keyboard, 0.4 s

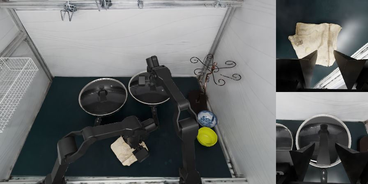R 96 688 661, 1 81 59, 100 -2 2, 56. L -21 828 316, -2 100 -1, 58 1 -81, 44. Camera 890, 0 76 65, 100 0 0

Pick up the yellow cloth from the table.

R> x1 L> d6 r12 s18 i2 l3 x1
